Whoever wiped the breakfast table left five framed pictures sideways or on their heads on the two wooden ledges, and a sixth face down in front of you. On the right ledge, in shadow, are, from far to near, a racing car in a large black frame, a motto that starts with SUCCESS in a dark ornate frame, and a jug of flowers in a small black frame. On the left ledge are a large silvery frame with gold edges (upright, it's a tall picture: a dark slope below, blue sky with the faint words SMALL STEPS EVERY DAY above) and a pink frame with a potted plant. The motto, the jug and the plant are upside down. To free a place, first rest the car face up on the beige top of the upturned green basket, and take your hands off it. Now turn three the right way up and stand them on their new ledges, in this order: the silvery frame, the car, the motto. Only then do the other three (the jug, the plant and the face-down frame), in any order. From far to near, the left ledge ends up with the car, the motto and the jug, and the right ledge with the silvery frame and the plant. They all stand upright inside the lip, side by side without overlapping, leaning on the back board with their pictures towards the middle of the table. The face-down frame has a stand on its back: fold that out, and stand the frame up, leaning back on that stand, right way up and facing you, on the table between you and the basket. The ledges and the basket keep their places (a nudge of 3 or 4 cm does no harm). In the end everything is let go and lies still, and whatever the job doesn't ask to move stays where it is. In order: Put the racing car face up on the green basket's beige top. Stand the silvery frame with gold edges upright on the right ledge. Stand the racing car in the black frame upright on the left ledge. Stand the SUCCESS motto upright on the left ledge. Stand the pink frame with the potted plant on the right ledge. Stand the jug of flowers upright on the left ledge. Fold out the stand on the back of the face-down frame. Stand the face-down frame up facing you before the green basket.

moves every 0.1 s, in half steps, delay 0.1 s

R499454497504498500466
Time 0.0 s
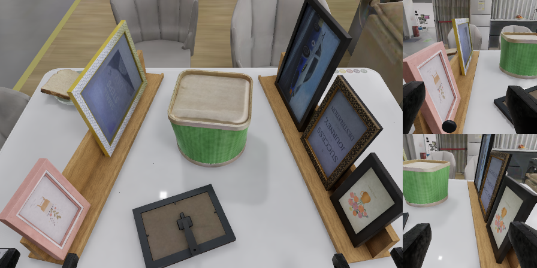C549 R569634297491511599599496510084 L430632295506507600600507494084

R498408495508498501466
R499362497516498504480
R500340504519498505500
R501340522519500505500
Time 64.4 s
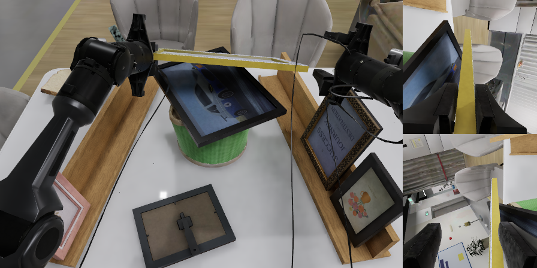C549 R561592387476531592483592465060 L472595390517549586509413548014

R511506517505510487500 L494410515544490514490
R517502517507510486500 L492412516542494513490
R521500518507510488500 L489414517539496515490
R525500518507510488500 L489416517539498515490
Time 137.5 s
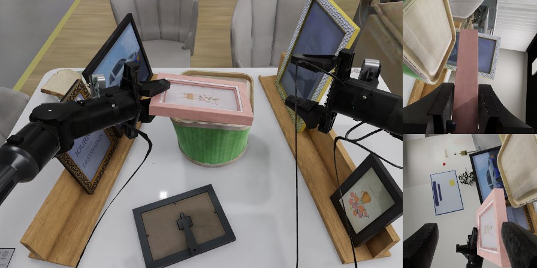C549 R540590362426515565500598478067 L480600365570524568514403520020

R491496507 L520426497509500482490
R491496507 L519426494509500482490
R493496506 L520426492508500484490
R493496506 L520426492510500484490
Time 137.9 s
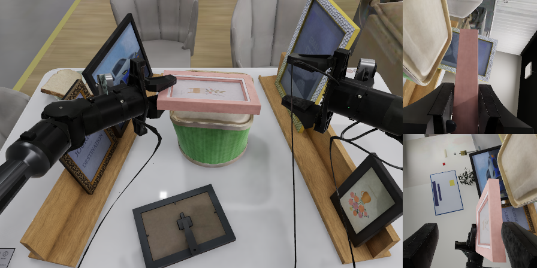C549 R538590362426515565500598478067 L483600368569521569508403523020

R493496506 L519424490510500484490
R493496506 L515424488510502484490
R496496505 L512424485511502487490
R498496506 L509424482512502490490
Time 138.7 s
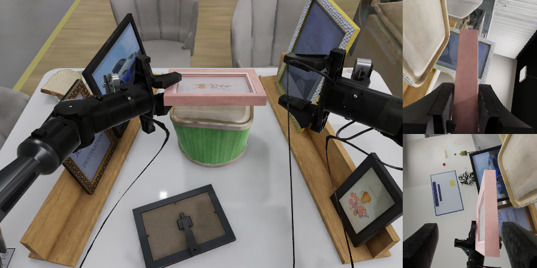C549 R537590363426515566500598478067 L485600370569520570503403525020

L504432478513504494490
L505450481510504495490
L505476487505504498490
L504496495
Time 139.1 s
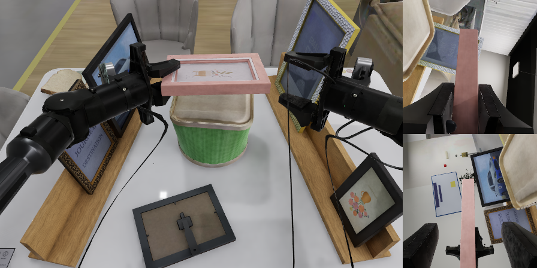C549 R537590363426514566500598479067 L486591368570513570500402519020

L502506501
L501506503
L499506502
L499506502
L499506502
L499506502
L499504502
L499504502
L499504502
hold
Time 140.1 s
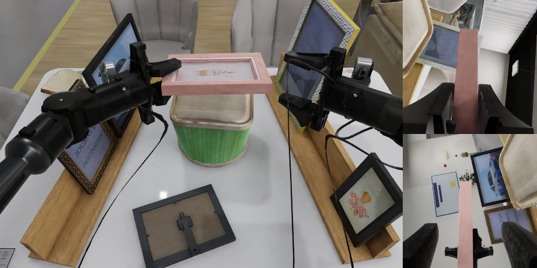C549 R537590363426514566500598479067 L486590368571513570500402519020

hold
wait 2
R486494508499500497500
R470488517500502494500
R458488523500502494500
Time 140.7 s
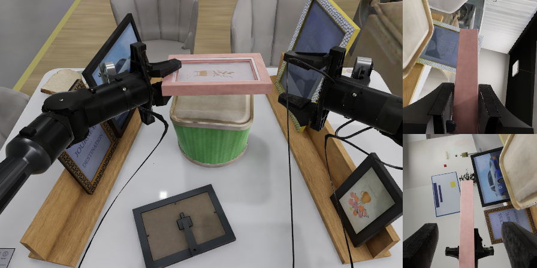C549 R536589364427514566500598479067 L486590368571513570500402519020

R452496525
R459504523
R469508521
R474508518
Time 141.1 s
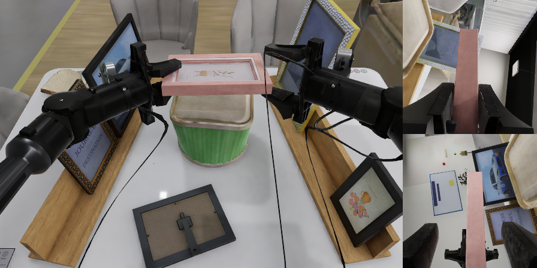C549 R528588366426515566502598479067 L486590368571513570500402519020

R479506516
R482502515
R487500512
R490502511
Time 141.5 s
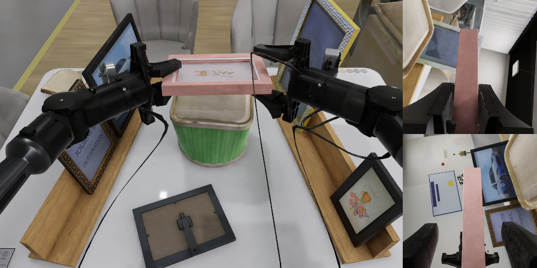C549 R523589368426516566502598479067 L486590368571513570500402519020

R490504511
R488504510
R490502509501500498500
R497498508
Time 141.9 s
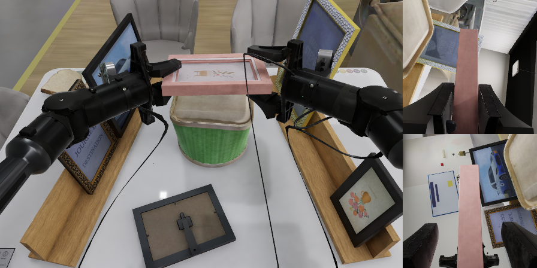C549 R521590368426517565502598478067 L486590368571513570500402519020

R502496507
R502494505503502499460
R503494503503502499460
R503494503503502499460
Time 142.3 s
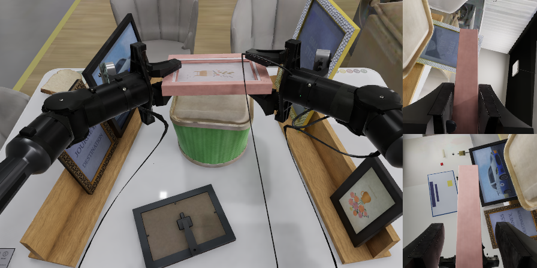C549 R520590369426517565502598478044 L486590368571513570500402519020

R501496503503502499467
R501498503501502498479
R501496503501502498482
R501496503503502499482
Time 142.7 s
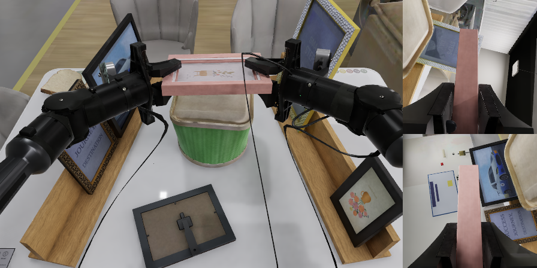C549 R520590369426516565502598478019 L486590368571513570500402519020

R504498501503502499482
R502498501
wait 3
L501500498500500500536
L501500498500500500536
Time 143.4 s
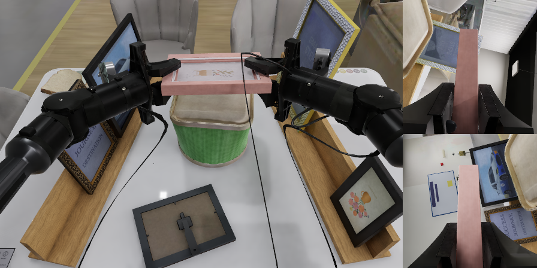C549 R520590369426516566503598479019 L486590368571513570500402519023

L503502499500500500528
R498498495496498505490 L503502499500500500508
R496498494494496504490 L502504501
R498496495496496505490 L502504501
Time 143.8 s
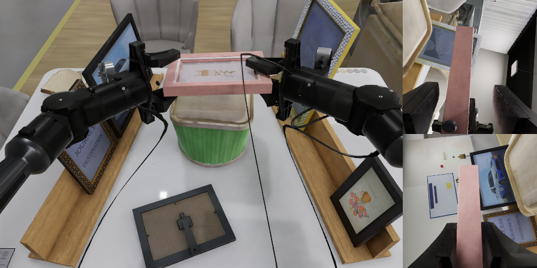C549 R521590370428517567505598481019 L486590368571512570499402519054

R498496495496496505490 L500504500
R499496497 L489508496
L475512493497502501500
L451510484
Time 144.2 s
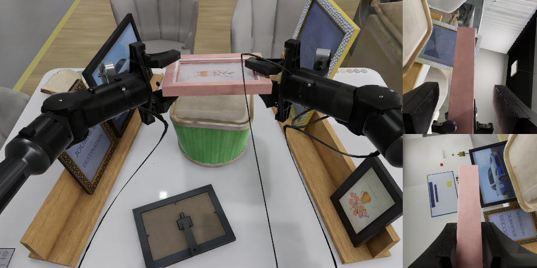C549 R521590369427517566503598479019 L486590367571513569499402519054

L429504478
R511498500505500493490 L416496473501498503500
R521498501507498486490 L412490472
R522500499508498484490 L434494478503498503500
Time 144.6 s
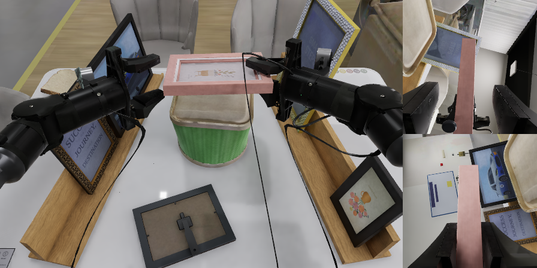C549 R521590369427517566504598479019 L475589363571512569498402520054

R538496501511498476490 L462502488
R551496502513498471490 L484510498
R571492505516498461490 L495512502
R581492506518500458490 L494514504
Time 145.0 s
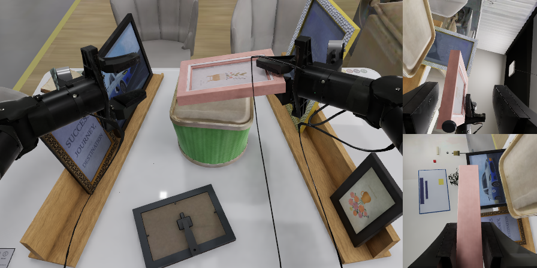C549 R528590369427523565518597485019 L469587361570511570498402518054

R588494511519500454490 L497512503
R591498514519502454490 L496510505
R567500514514504467490 L496508505
R570506517514506469490 L499506504
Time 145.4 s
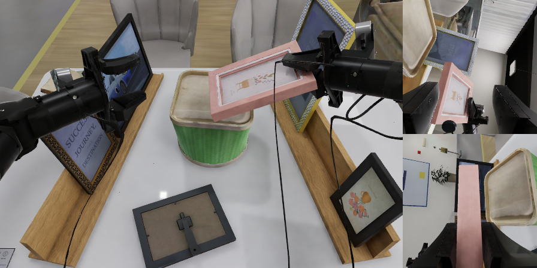C549 R541588369432535564542591495019 L469588361571512570499402518054

R577508522515504465490 L499504504
R566506522513506471490
R574512525514506467490
R578518526514506462490
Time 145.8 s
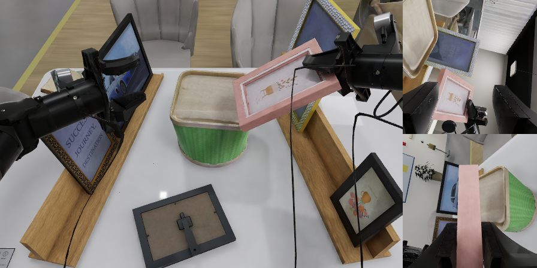C549 R551589369437543565557582501019 L468589361570512570499402519054

R563514525513506471490
R566524529512506466490
R570534530512506462490
R555526529511506470490
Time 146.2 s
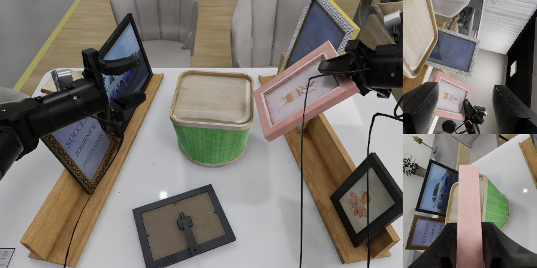C549 R562594371446553565573568506019 L468589361570512570499402519054

R557538531510506467490
R558548534512504462490
R548538531512504468490
R551546536511504466490
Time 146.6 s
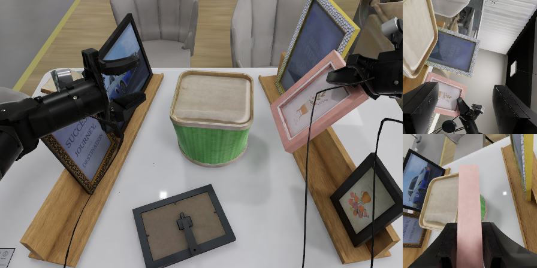C549 R568601372453561564584553510019 L468589361570512570499402519054

R554558539510504461490
R546548536510504467490
R544558537511502466490
R541564539509502463490
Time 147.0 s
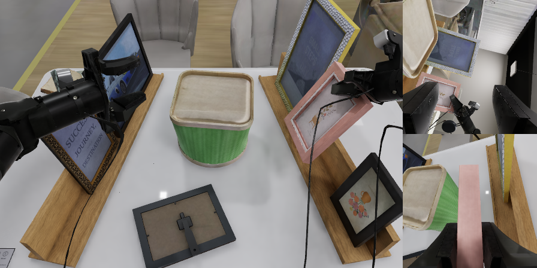C549 R573609374461567563590541512019 L468589361570512570499402519054

R539568540509500463490
R539570538509500465490
R535556532511502476490
R532540529512506485490
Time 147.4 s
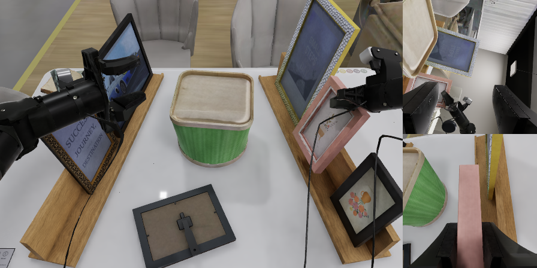C549 R577622377469574560595526517019 L468589361570512570499402519054

R532528524512506490490
R533522525514508492490
R534522523513508494490
R534524523511510493490
